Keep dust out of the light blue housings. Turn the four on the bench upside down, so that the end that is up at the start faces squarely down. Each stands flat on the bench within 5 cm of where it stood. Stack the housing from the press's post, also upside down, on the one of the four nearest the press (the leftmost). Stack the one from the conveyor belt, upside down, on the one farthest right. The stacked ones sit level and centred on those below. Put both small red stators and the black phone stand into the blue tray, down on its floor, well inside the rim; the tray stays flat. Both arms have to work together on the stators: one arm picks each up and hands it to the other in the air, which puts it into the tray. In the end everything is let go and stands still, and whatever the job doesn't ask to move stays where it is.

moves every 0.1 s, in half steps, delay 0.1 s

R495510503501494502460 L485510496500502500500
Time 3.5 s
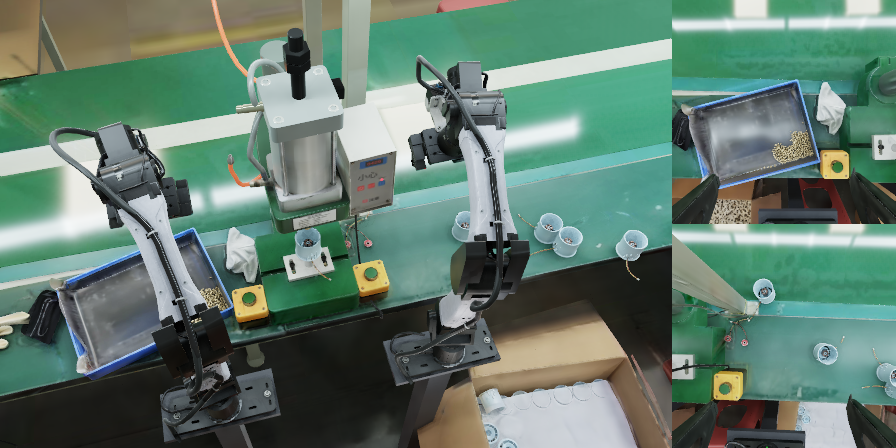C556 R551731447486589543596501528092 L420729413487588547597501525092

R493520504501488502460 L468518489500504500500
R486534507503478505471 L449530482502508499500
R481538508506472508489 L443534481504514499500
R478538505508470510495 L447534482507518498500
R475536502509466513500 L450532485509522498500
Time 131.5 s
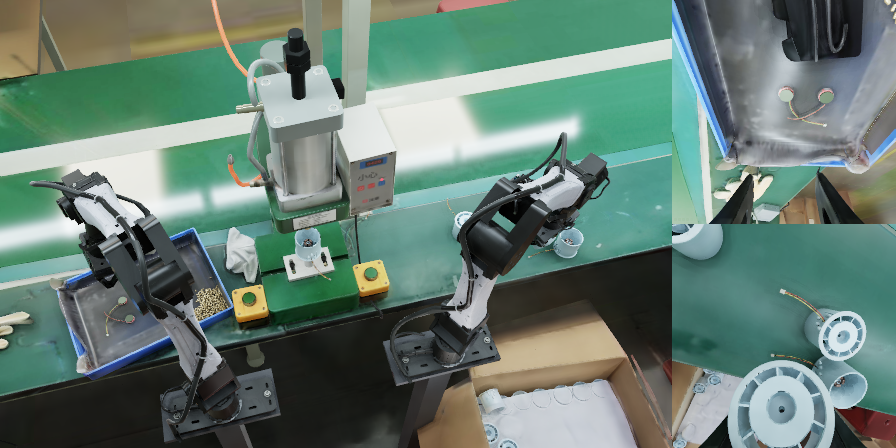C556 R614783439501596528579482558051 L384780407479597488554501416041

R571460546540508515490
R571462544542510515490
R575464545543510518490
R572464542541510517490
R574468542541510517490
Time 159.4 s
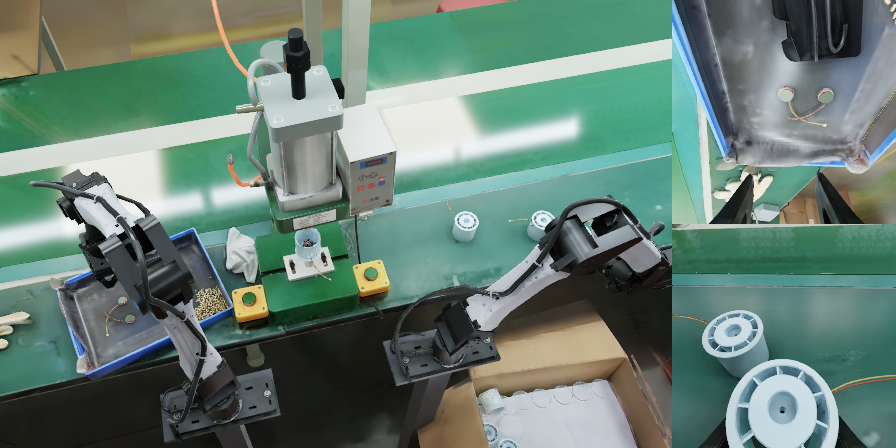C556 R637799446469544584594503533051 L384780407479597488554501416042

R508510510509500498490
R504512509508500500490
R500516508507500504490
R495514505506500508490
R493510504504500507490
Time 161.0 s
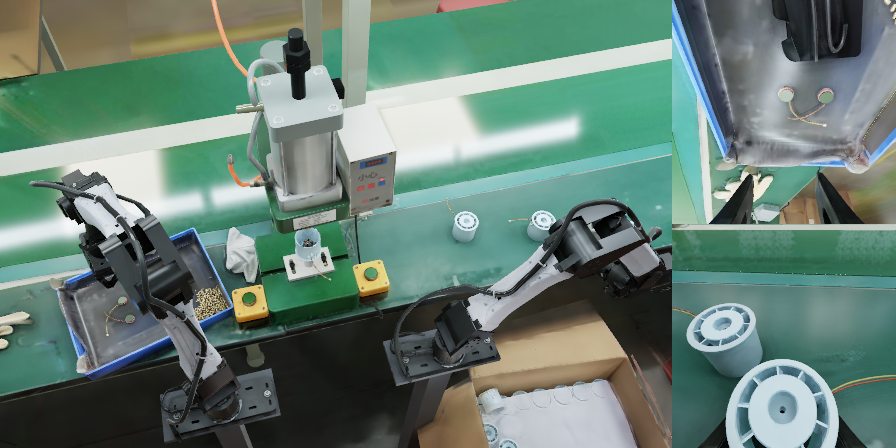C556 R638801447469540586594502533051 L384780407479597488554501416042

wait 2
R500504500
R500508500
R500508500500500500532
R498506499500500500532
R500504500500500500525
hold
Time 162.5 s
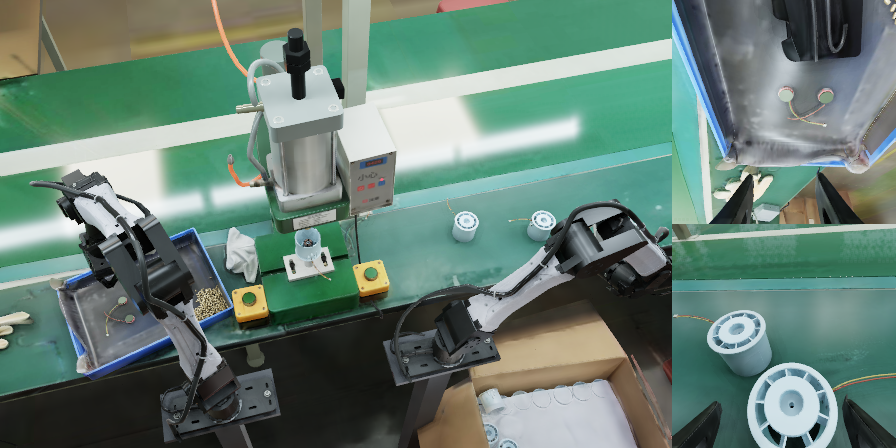C556 R637797444465539585594508534087 L384780407479597488554501416042

R493390504501484471500
R467404533501480473500
R451422551500476475500
R440448555498476483500
R456468534496484491500
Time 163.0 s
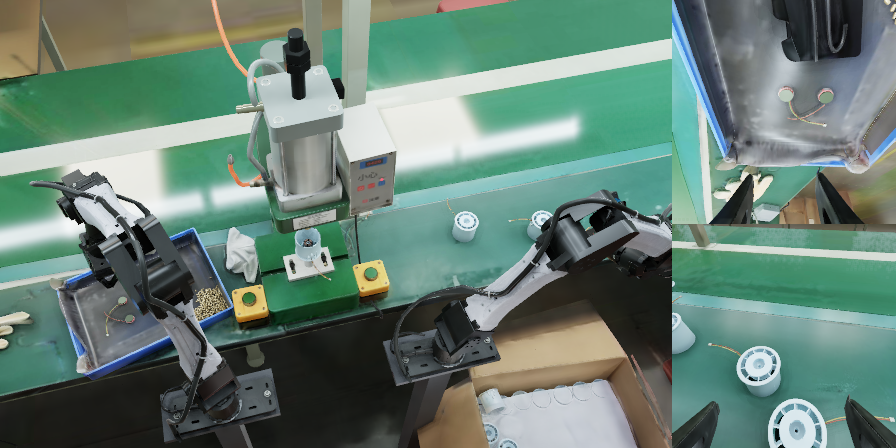C556 R633782448460540582590500544089 L384780407479597488554501416042

R453474529496484493500
R446474531495482495500
R432472540495478495500
R447474529498482493500
R446474525498484493500
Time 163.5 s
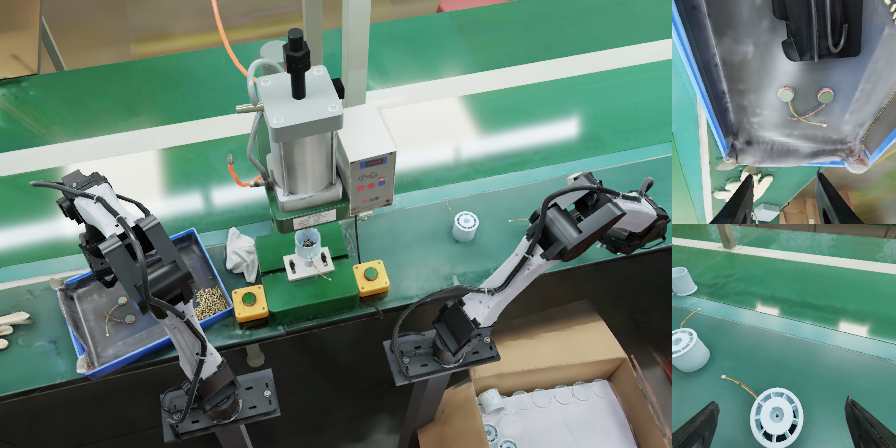C556 R622781458448540576583501556089 L384780407479597488554501416042

R441476526498482493500
R427478533497478495500
R440480523497482495500
R439482519497482495500
R435482518497480495500
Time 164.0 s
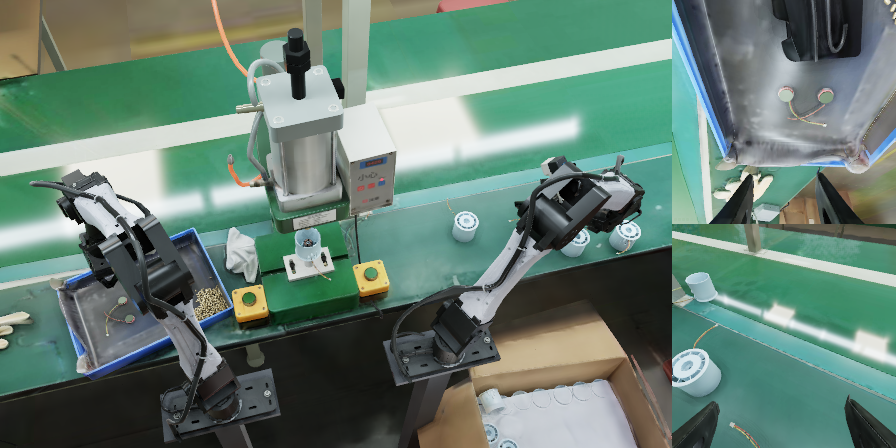C556 R609780466438540568574500567089 L384780407479597488554501416042

R424482523497478495500
R438484517499482496500
R439484513499482496500
R435484512499480496500
R423486517499478496500
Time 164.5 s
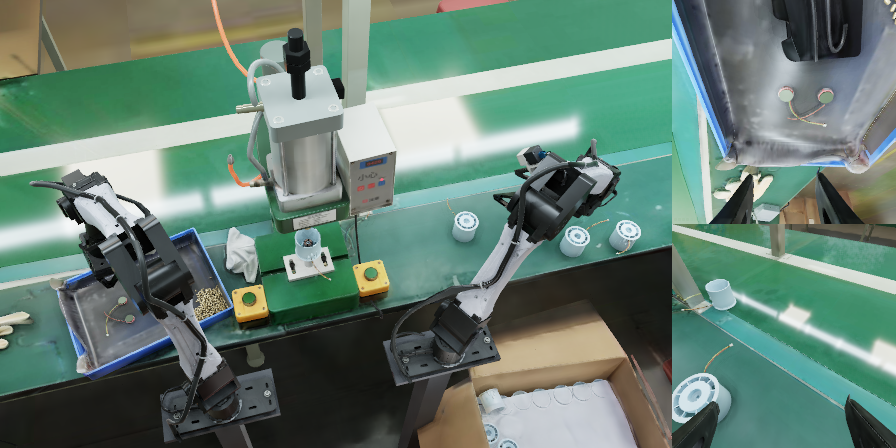C556 R597780471429540558564502577089 L384780407479597488554501416042

R437486512499482496500
R438486508501482496500
R433486509501482496500
R422488513501478496500
R436488508499482498500
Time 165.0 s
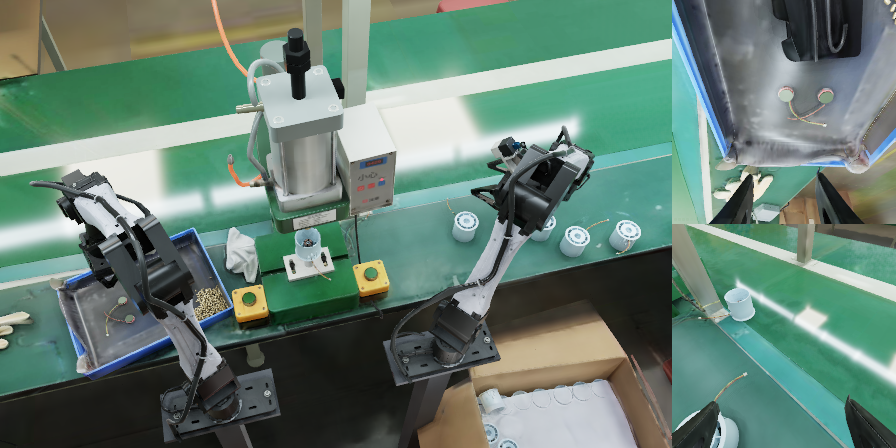C556 R582780476421540547552502585089 L384780407479597488554501416042

R438488506501484498500
R436490508501482498500
R425492511501480498500
R440490509501484498500
R442494509501484498500
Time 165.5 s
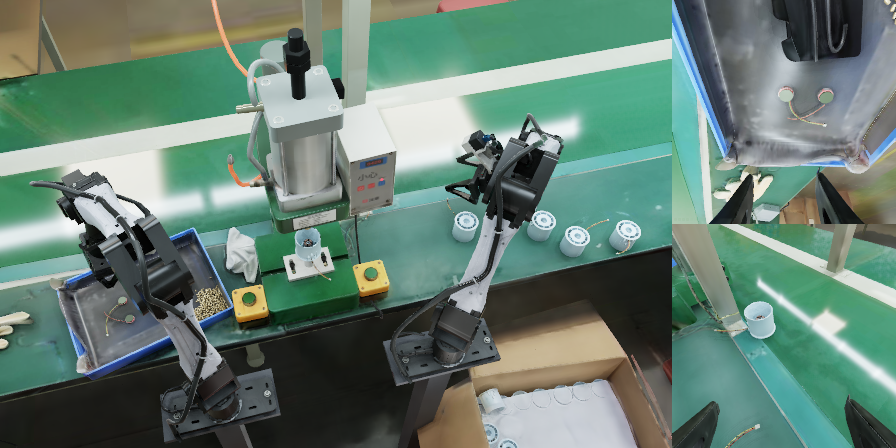C556 R566780479415540534538503592089 L384780407479597488554501416042

R437496510501484498500
R426498514501480498500
R442500509500484500500
R444506510498486499500
R438514508498484499500
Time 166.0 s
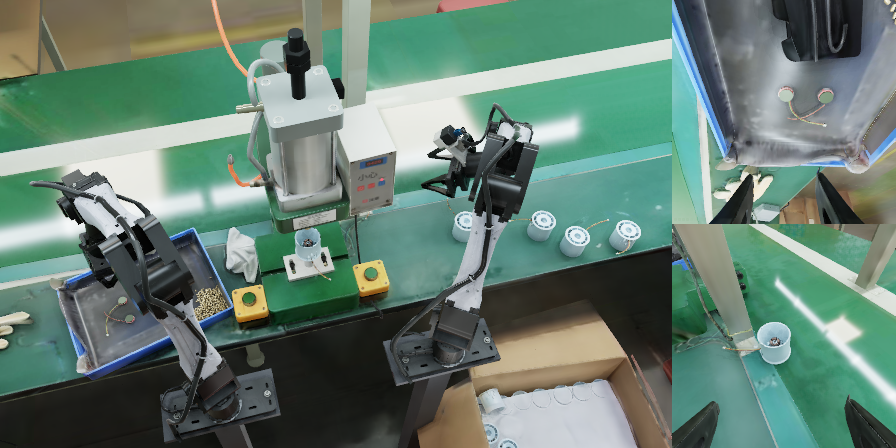C556 R552780481411540523525501597089 L384780407479597488554501416042

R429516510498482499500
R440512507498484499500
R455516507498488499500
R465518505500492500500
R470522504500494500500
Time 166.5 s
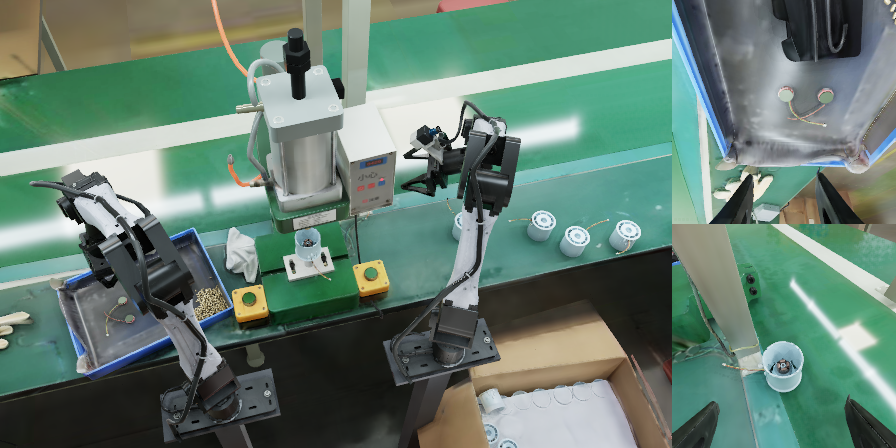C556 R539783483409541513514501599089 L384780407479597488554501416042

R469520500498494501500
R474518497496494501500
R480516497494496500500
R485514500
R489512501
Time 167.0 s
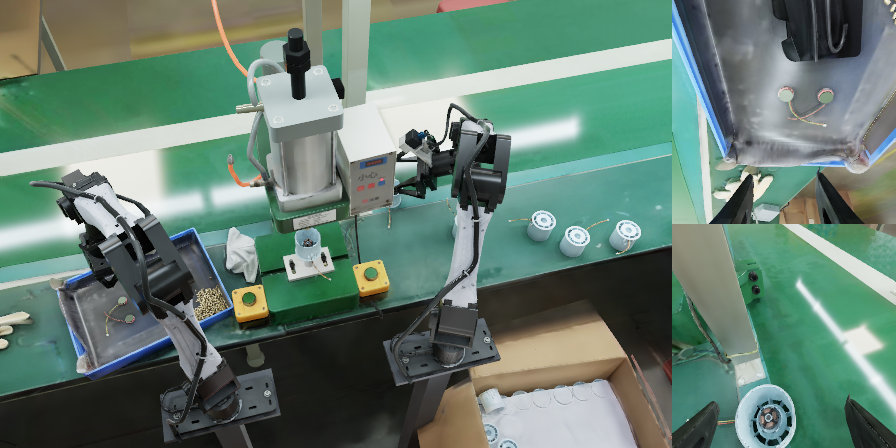C556 R534787483409540508509501600089 L384780407479597488554501416042

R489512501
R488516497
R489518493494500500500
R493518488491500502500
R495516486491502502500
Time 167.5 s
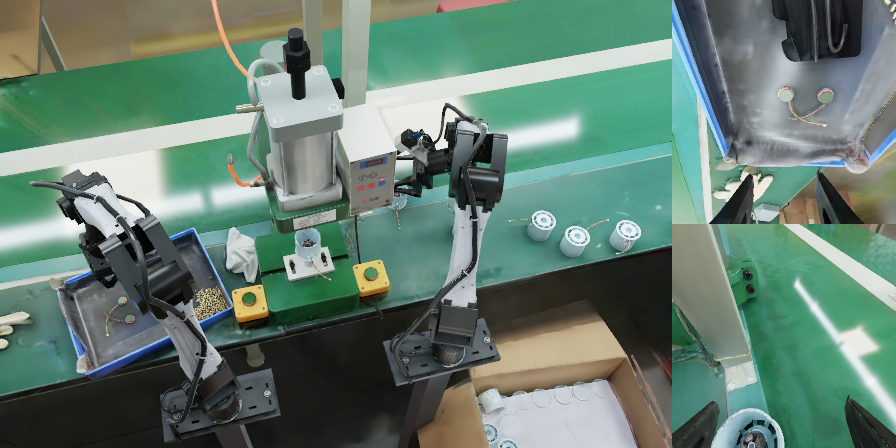C556 R532788485409541509509498600089 L384780407479597488554501416042

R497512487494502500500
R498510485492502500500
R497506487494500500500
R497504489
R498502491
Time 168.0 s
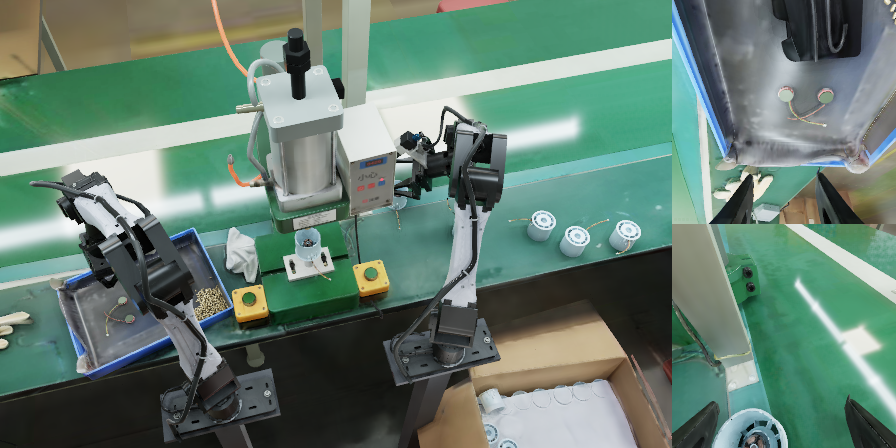C556 R532790484409540509510500600089 L384780407479597488554501416042

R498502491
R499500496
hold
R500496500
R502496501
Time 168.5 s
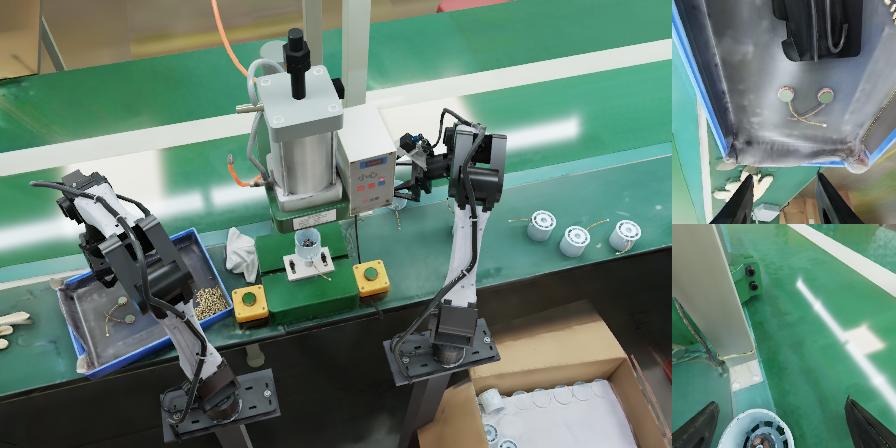C556 R531791483409540508509501600089 L384780407479597488554501416042

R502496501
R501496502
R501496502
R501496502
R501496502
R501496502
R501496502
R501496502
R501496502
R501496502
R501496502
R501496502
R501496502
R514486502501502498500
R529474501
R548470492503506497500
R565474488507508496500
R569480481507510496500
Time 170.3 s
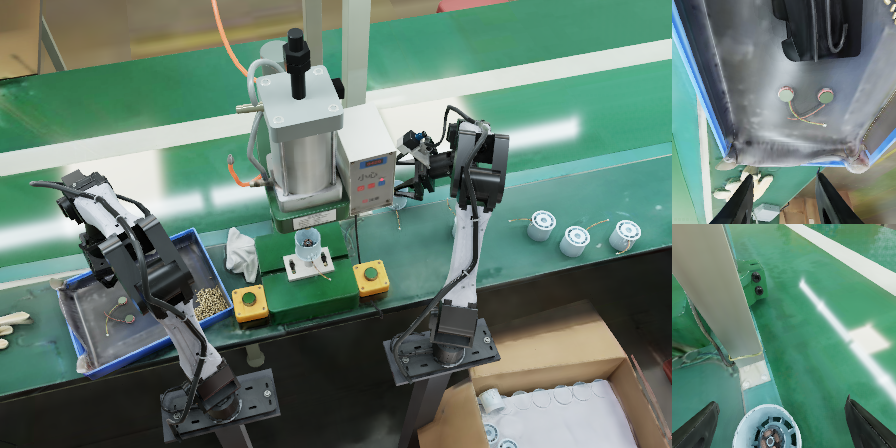C556 R534787482409540508510504599089 L384780407479597488554501416042

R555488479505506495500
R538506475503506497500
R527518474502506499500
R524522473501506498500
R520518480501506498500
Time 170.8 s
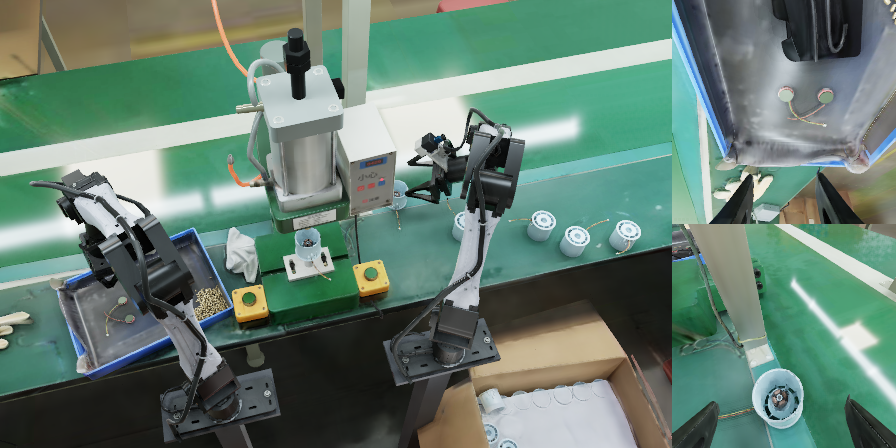C556 R543786478409540513515502599089 L384780407479597488554501416042

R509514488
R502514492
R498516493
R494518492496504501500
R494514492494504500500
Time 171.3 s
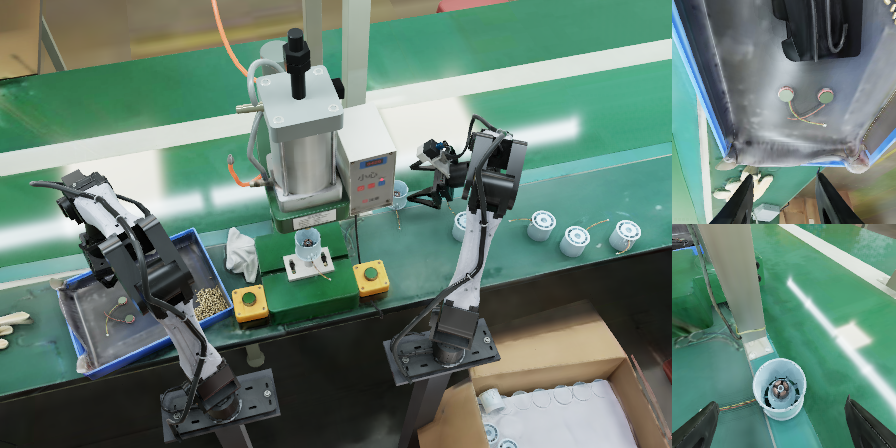C556 R544788478410540516517498599089 L384780407479597488554501416042

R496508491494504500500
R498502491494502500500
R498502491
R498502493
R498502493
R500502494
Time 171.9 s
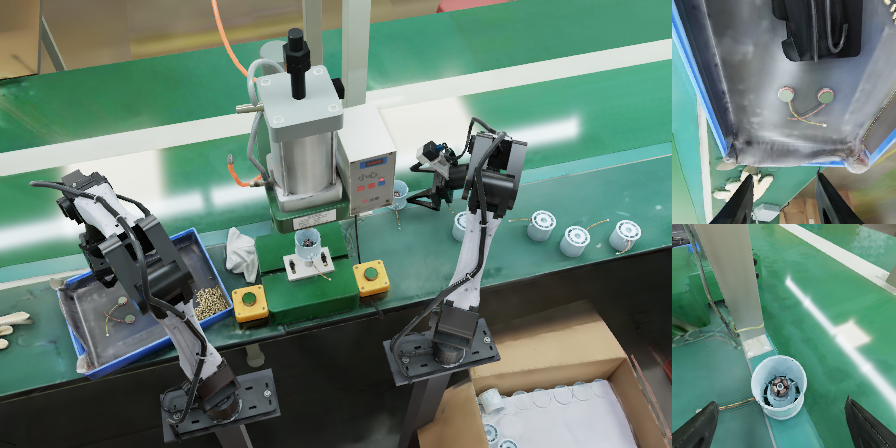C556 R544789478410540517518499598089 L384780407479597488554501416042

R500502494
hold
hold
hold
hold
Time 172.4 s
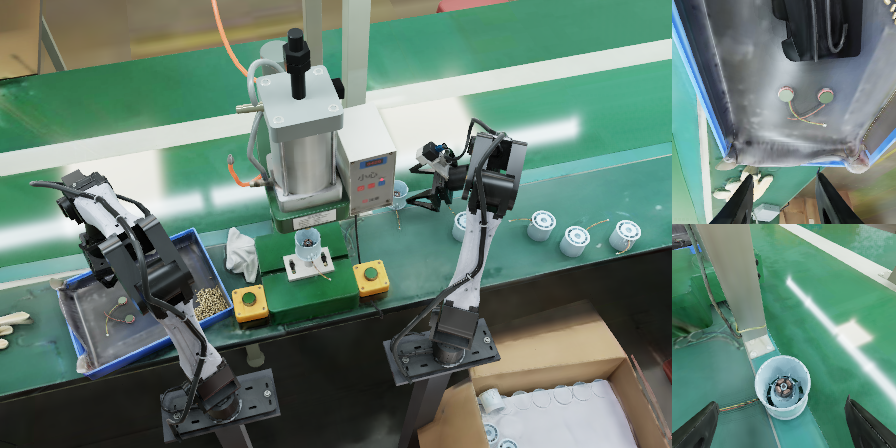C556 R544790477410540516518501598089 L384780407479597488554501416042

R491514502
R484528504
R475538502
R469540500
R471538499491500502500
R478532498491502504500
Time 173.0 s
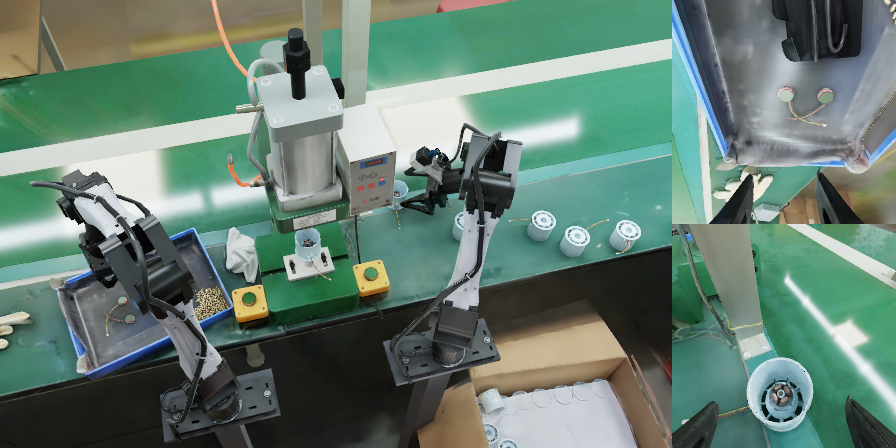C556 R540794478411541517518497598089 L384780407479597488554501416042

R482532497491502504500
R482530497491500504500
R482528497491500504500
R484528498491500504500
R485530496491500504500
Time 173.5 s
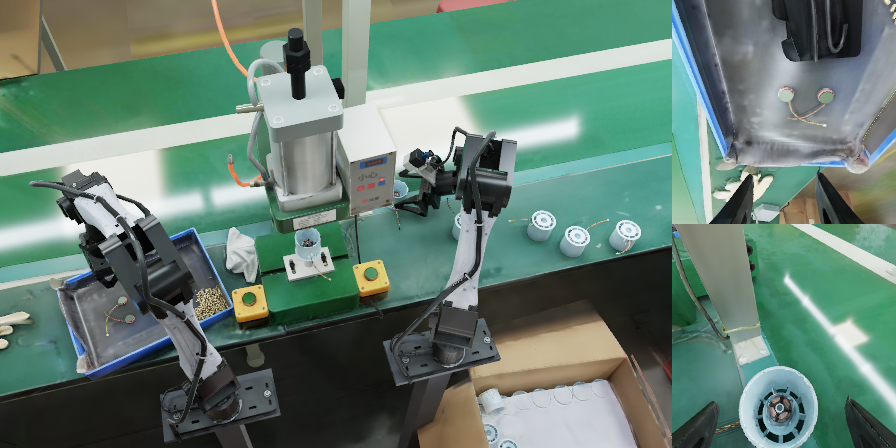C556 R537796479411541518518497598089 L384780407479597488554501416042

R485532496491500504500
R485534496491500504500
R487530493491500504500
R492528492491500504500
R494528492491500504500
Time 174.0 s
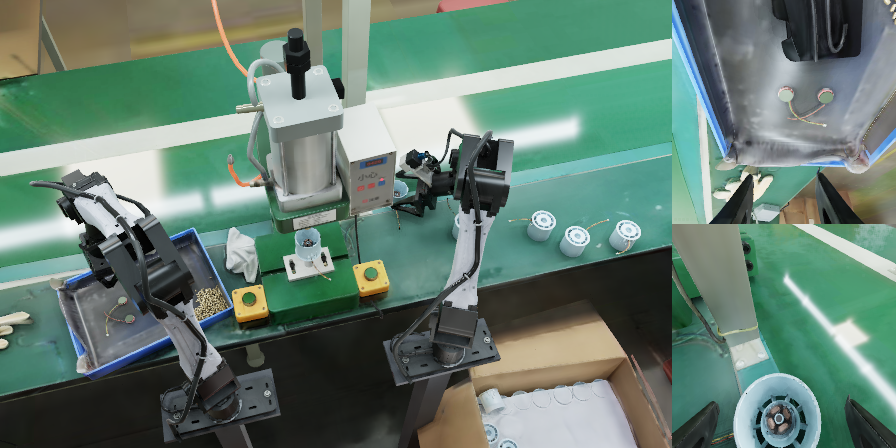C556 R536797479411541518519498598089 L384780407479597488554501416042

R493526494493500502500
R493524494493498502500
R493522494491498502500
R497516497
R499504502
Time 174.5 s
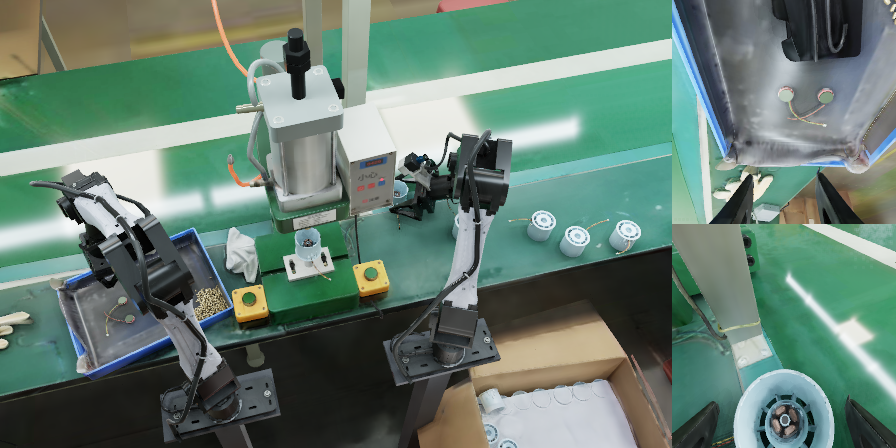C556 R535801478410541516519501598089 L384780407479597488554501416042

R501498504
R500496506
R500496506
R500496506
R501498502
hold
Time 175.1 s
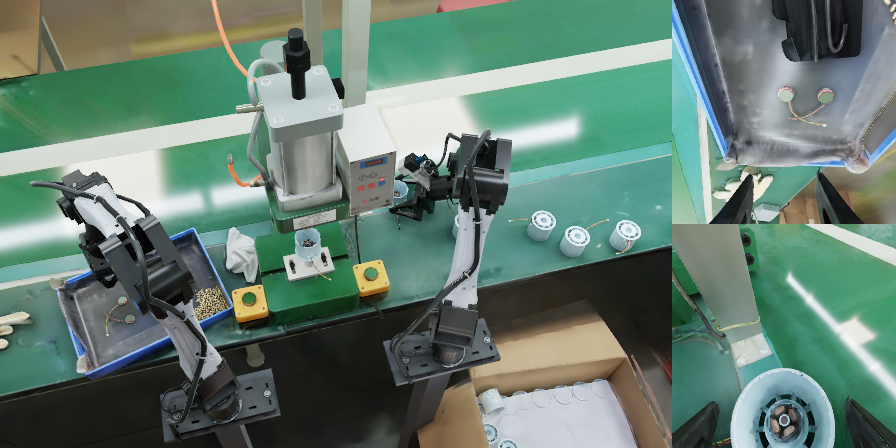C556 R535801478410541516518501598089 L384780407479597488554501416042

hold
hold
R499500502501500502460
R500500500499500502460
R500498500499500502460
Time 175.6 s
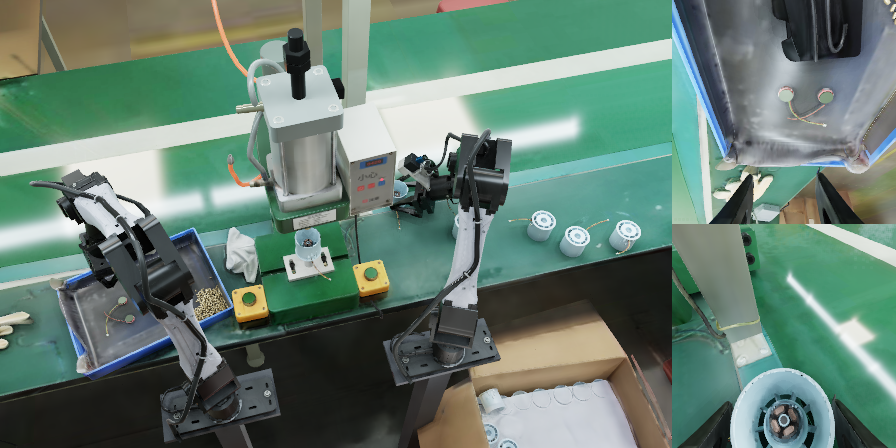C556 R535801478410541516518501598060 L384780407479597488554501416042

R500498500500502500460
R500498500502502501460
R501498498499502502460
R499498496
R499478496
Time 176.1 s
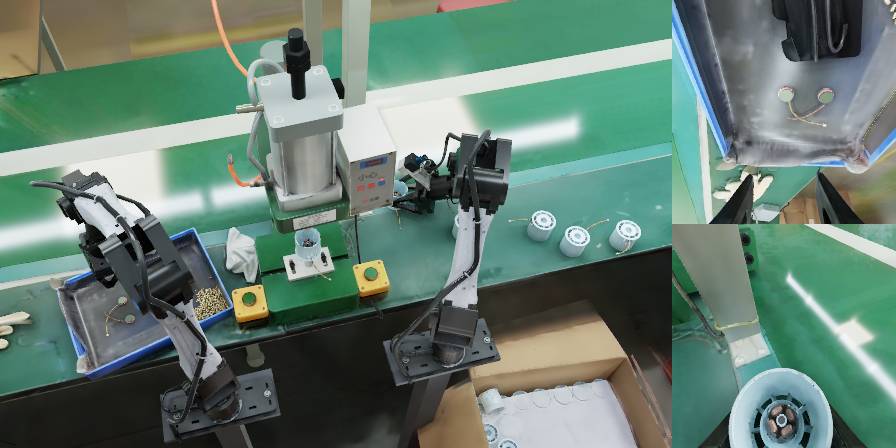C556 R535801479410541516518500598051 L384780407479597488554501416042

R499458496
R505448489496500484490
R512442487498500468490
R521444485502500453490
R527454476500500446490
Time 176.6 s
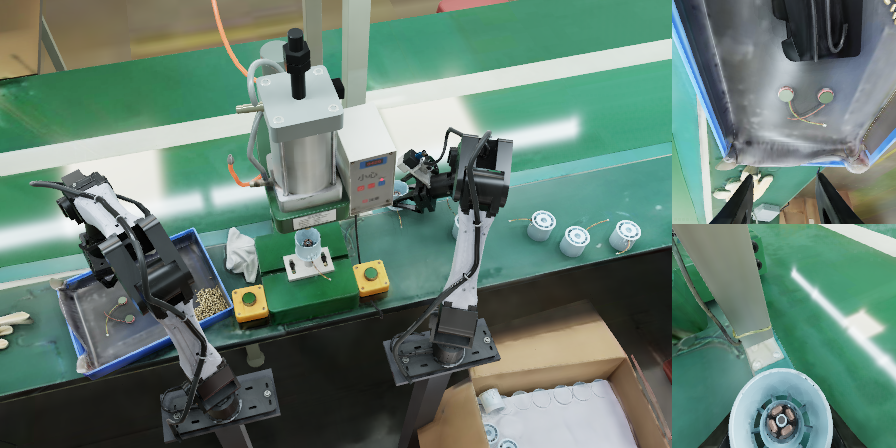C556 R535796475413547513518506598051 L384780407479597488554501416042

R533474461495502441490
R537488452491504440490
R541498445490504437490
R544500443490504437490
R548502442490504437490
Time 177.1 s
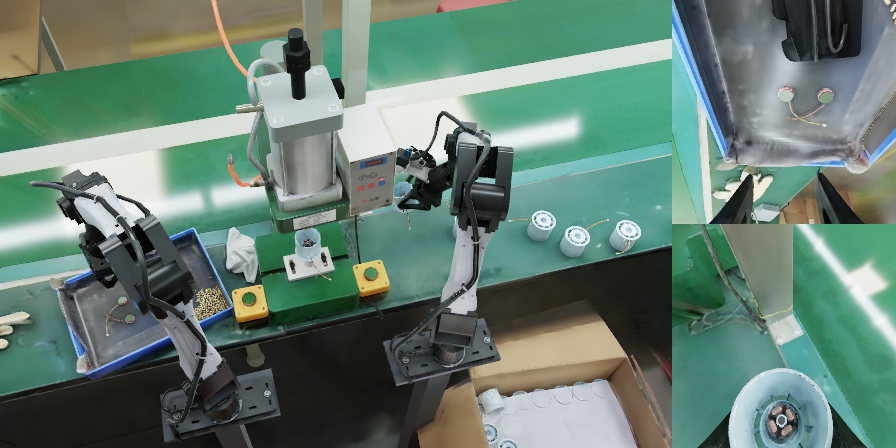C556 R539790467431572510520506598051 L384780407479597488554501416042

R551504441490504435490
R553506440490504435490
R554506438490504435490
R558506439492506436490
R559504439492506436490
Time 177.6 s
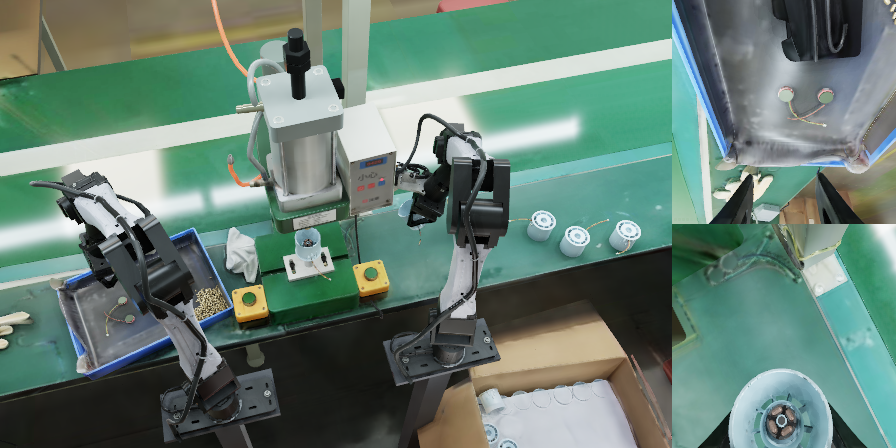C556 R544791454460592502522507597051 L384780407479597488554501416042

R559504439492506436490
R561504442493504434490
R560504444495504434490
R562504446495506434490
R563504450495506434490
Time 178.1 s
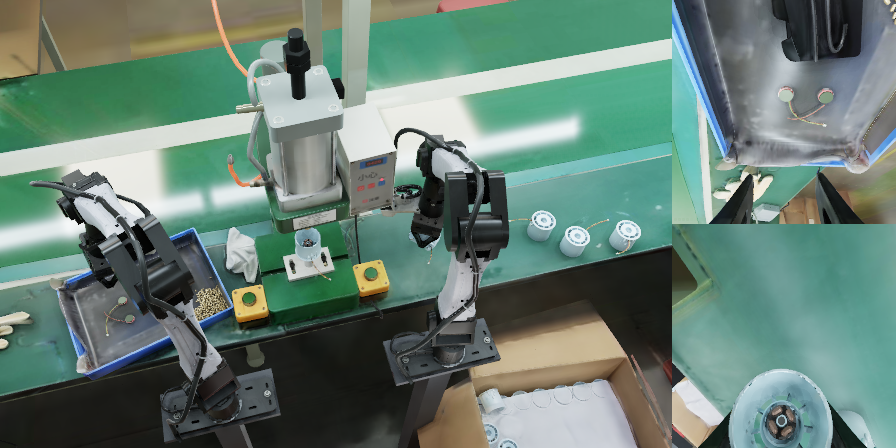C556 R551794441493600493524508597051 L384780407479597488554501416042

R562506454496506435490
R551500472501504449490
R547500477503504451490
R542502480503502451490
R538502483501502459490
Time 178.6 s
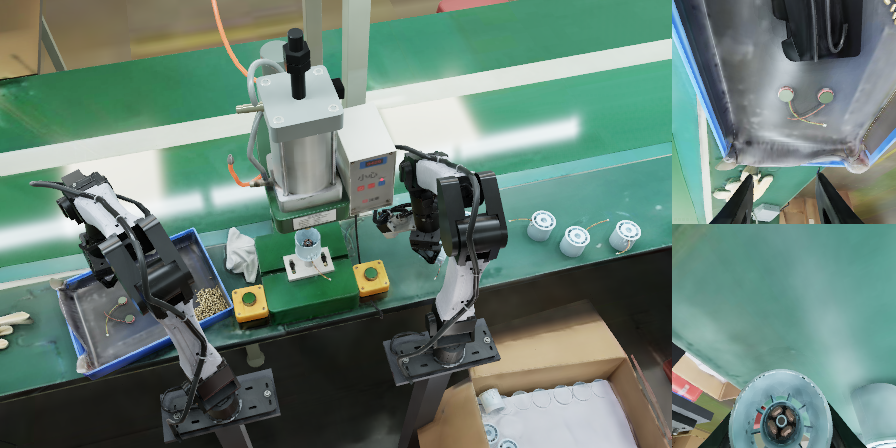C556 R556797433522597487527506596051 L384780407479597488554501416042

R534510490500502469490
R530514496502502476490
R524516496501498480490
R519512499502498484490
R518512501502498486490
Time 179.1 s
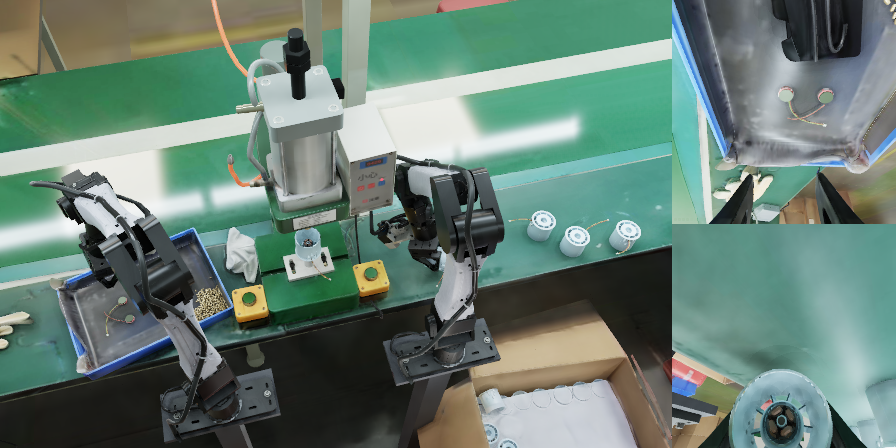C556 R559799430533593485530505595051 L384780407479597488554501416042

R518514501502498486490
R518516501501496488490
R516512500501496488490
R516506500501496488490
R516502500501496488490
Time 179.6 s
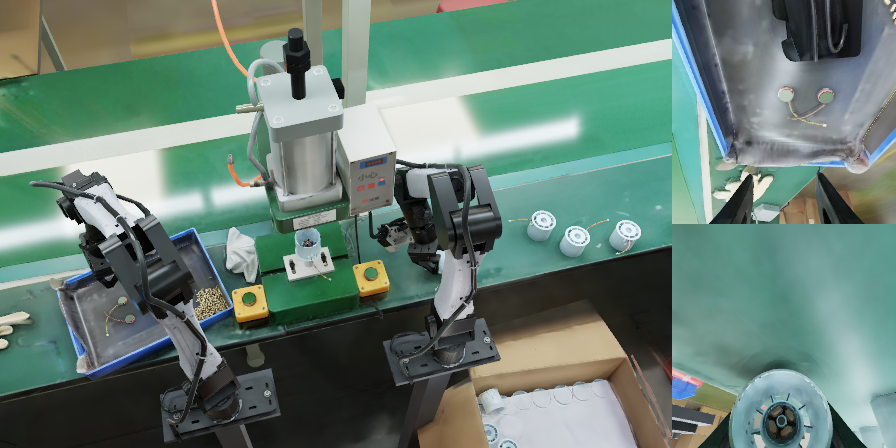C556 R559802430533593485530504595051 L384780407479597488554501416042

R516500502501496488490
R516498502503496488490
R516498502503496488490
R514498502503498490490
R510498503502498494490
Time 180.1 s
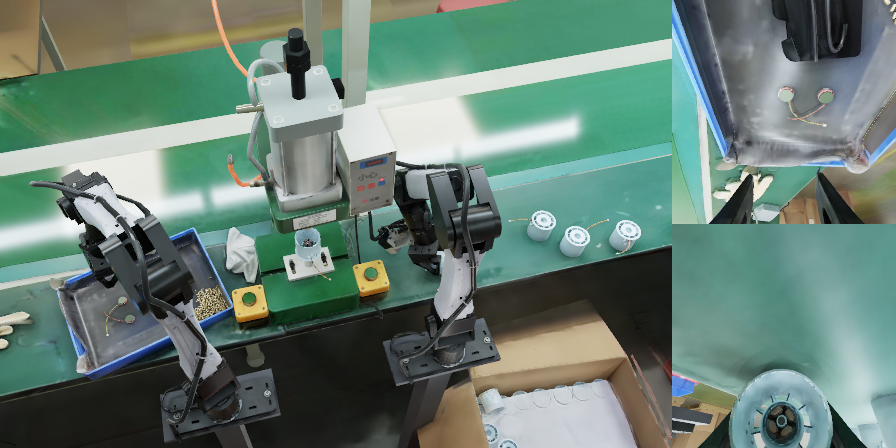C556 R560803430536592486529503596051 L384780407479597488554501416042

R506498502
hold
hold
hold
hold
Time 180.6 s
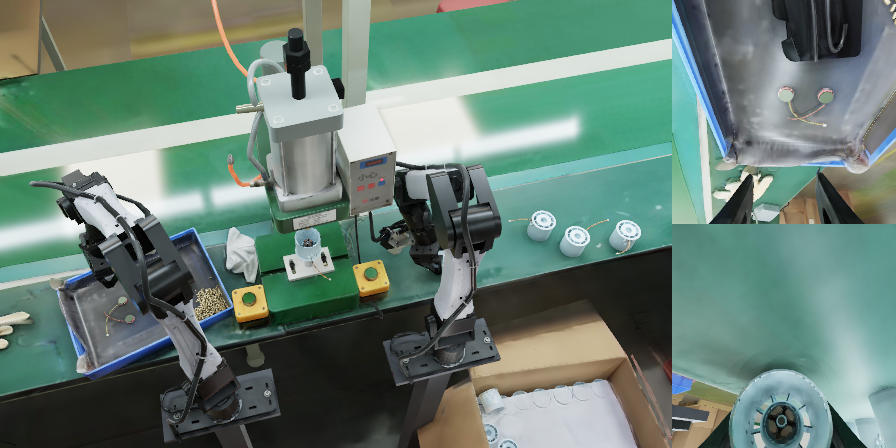C556 R561803430539591487529502596051 L384780407479597488554501416042

R500502500
R500506500
R500504500500500500533
R500502500500500500533
R500502500498500499526
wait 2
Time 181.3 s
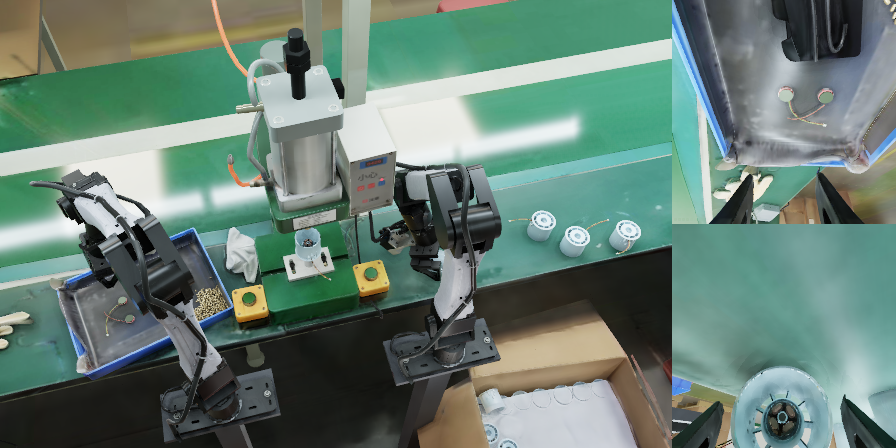C556 R561803430539591487528502596083 L384780407479597488554501416042

hold
hold
R502490501502500507500
R504482501503500511500
R506462500508500525500
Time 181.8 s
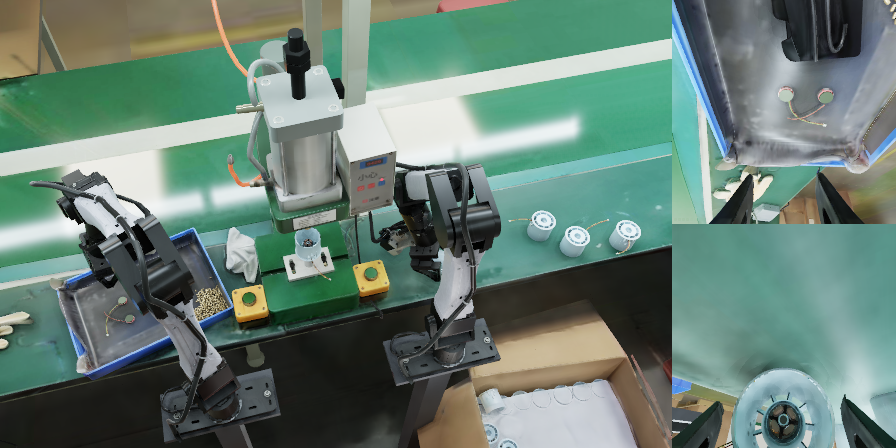C556 R562803430539591487528502596083 L384780407479597488554501416042

R511444499512502534500
R509432496514500543500
R505432495512496547500
R495454503521538539500
R484472512530580529500
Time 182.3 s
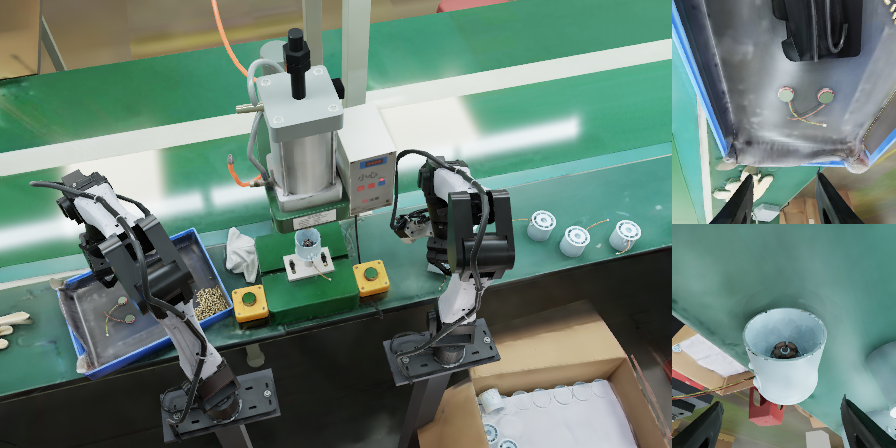C556 R566793429522597491532502595083 L384780407479597488554501416042

R480484513530618520500
R483486510528642518500
R487486509526654517500
R489486510525660517500
R487488509523662516500
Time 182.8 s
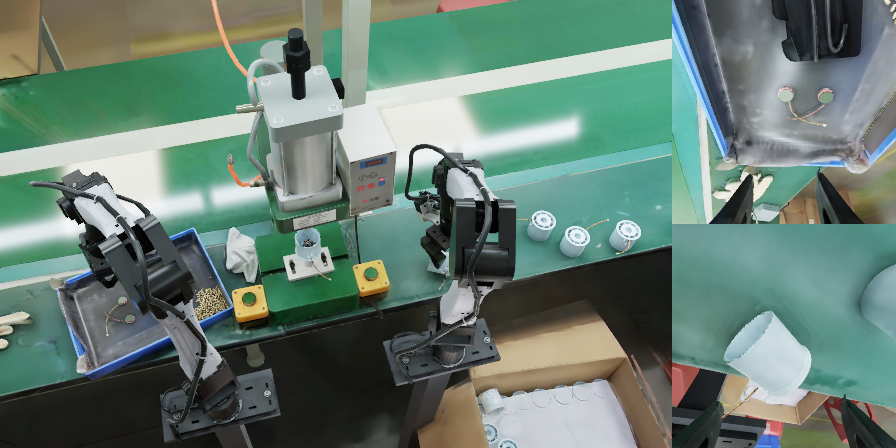C556 R566792428509599494586495550083 L384780407479597488554501416042

R487488509521662516500
R487490509516664517500
R488492505511664520500
R489494503507664520500
R489494503505664520500
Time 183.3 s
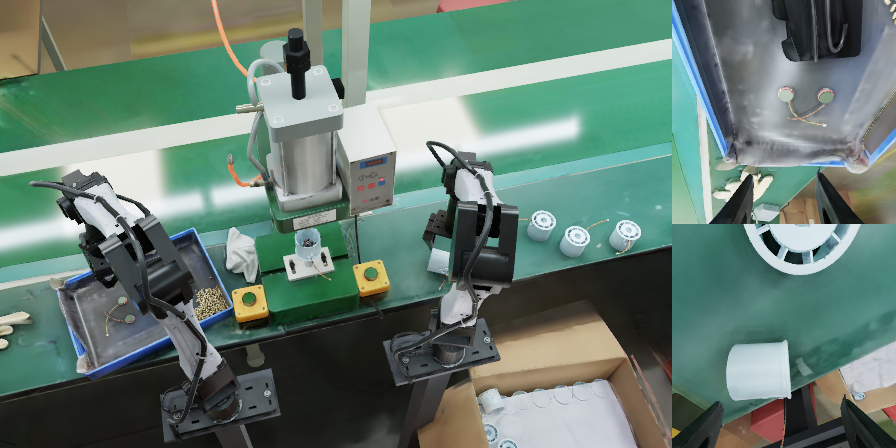C556 R565791429501600498590498457083 L384780407479597488554501416042

R489492503503664521500
R491492504501664521500
R491492504496664522500
R490492506492664523500
R490506506496618532500
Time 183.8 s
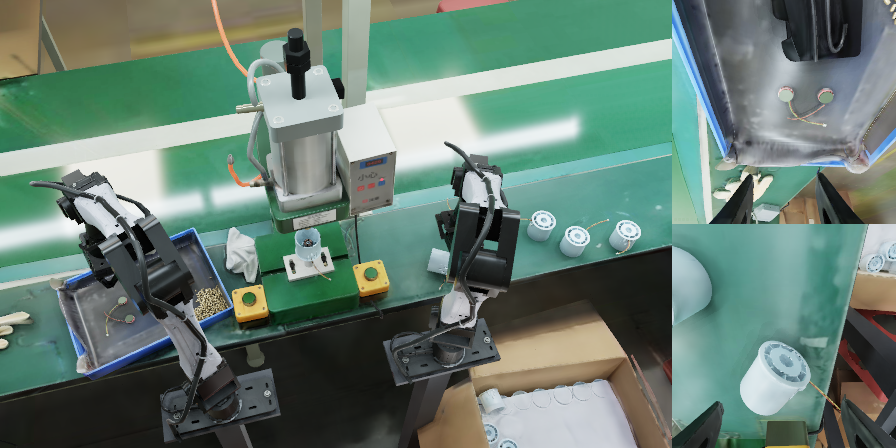C556 R564791429492600499514501401083 L384780407479597488554501416042

R488518505503574542500
R485528502508536550500
R481530501511516553500
R474528504510506542500
R472522505511500528500
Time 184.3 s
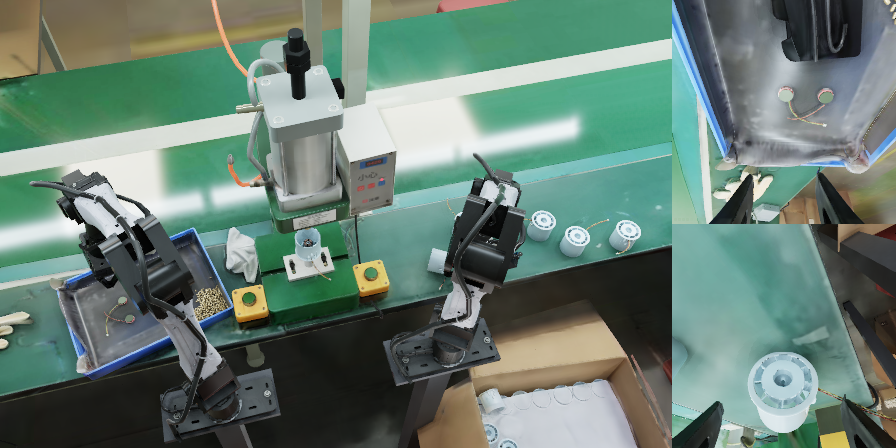C556 R564798429469595507471497404083 L384780407479597488554501416042

R475514508509498519500
R480512505507500514500
R484508504503500511500
R487508503504502509500
R486510505502502507500
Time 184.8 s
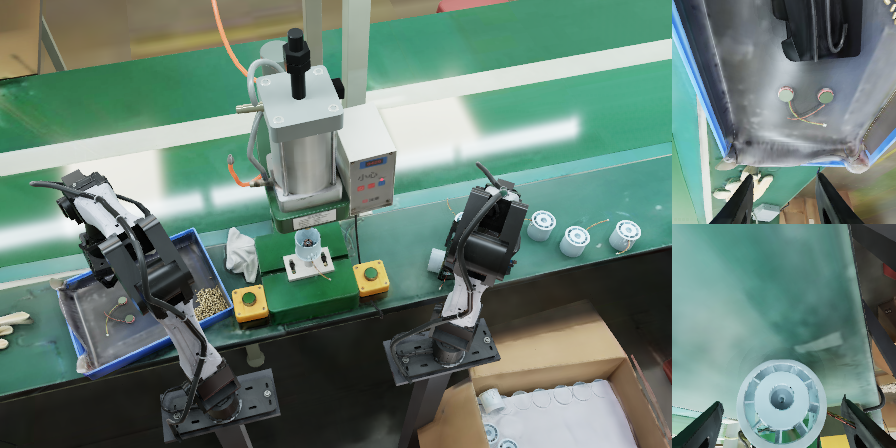C556 R562801430463593509473499404083 L384780407479597488554501416042

R485512502502502507500
R485510500500502506500
R485504500500502506500
R487500501500502506500
R489498501502502507500
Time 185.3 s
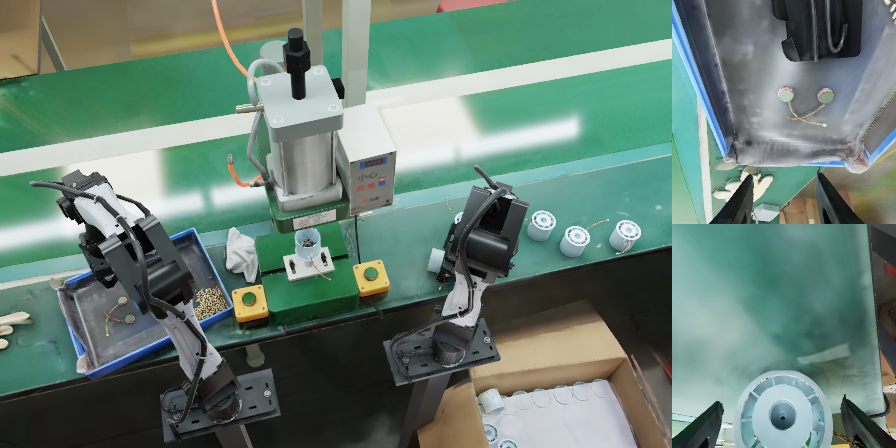C556 R561803430463593510472499404083 L384780407479597488554501416042

R489498501502502507500
R489498501502502507500
R491498502
R495496503
R498498501
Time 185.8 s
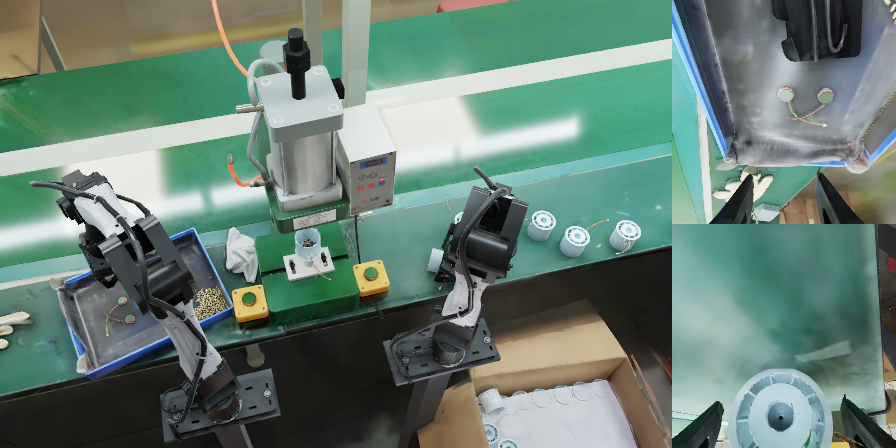C556 R560803430461592510472499404083 L384780407479597488554501416042

hold
hold
hold
R500500500500500500460
R500500500501500498460
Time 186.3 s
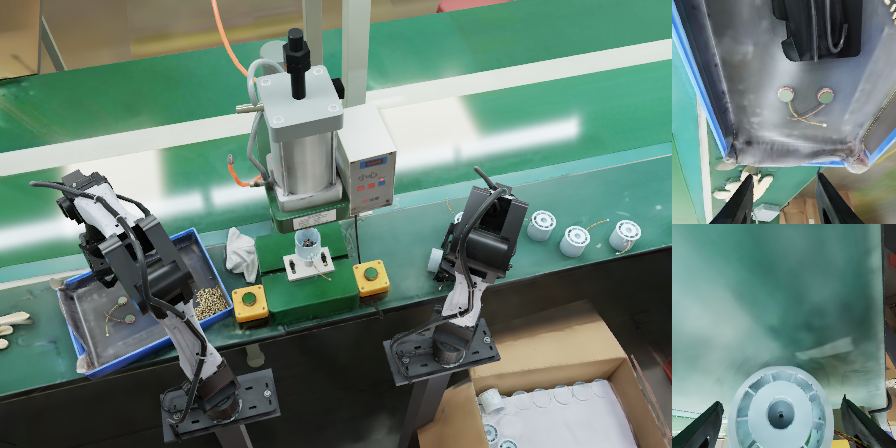C556 R560803430460591511472499404073 L384780407479597488554501416042

R500500500501500498460
R500500500500500500460
R500500500500500500460
R500500500501500498460
R500480500
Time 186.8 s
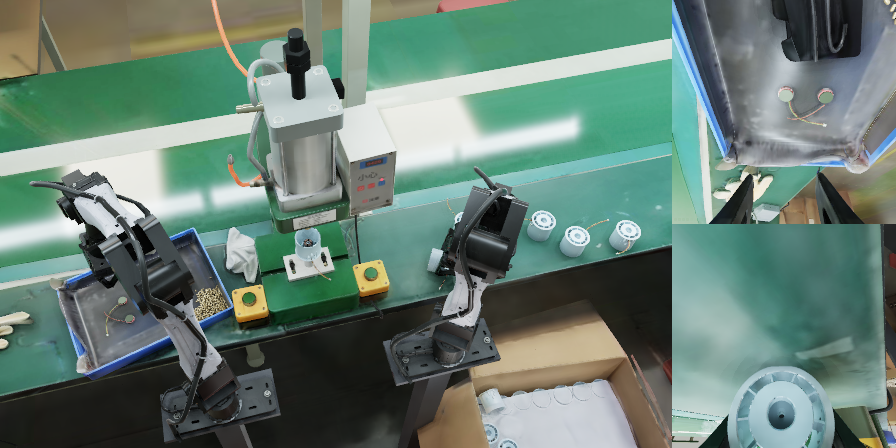C556 R560803430460591511471499404051 L384780407479597488554501416042

R500460500
R519452505504494485490
R544450520512488470490
R569456522514482456490
R583460516513478450490
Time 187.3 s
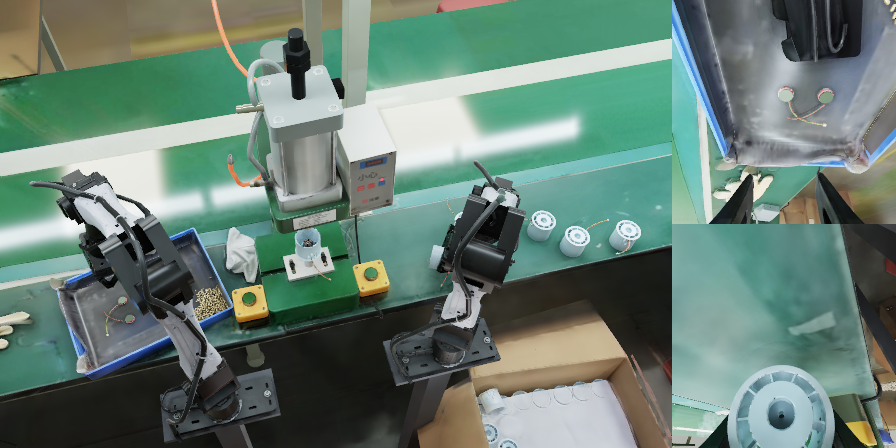C556 R561797429465593511473501404051 L384780407479597488554501416042

R598464513512476447490
R607464512510476445490
R614464507510476445490
R616462506510476445490
R594468506507482456490
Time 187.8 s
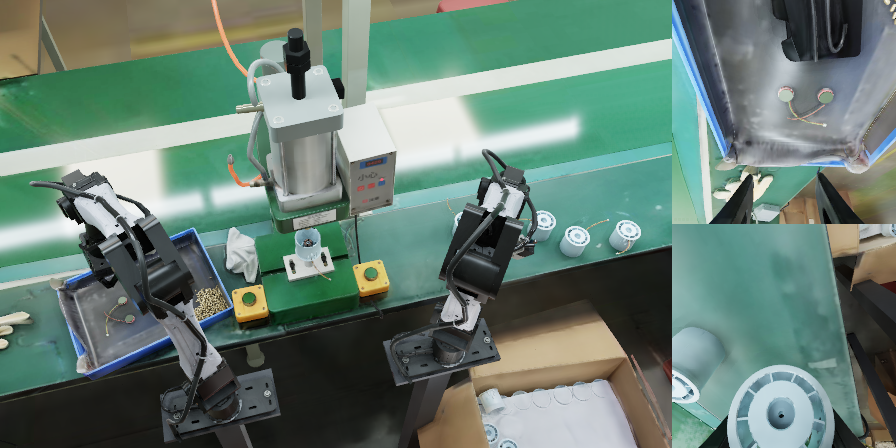C556 R576793430490599514488512401051 L384780407479597488554501416042

R593466508507482456490
R599464508508482455490
R589464507507484458490
R592462504505484458490
R600460504506484454490
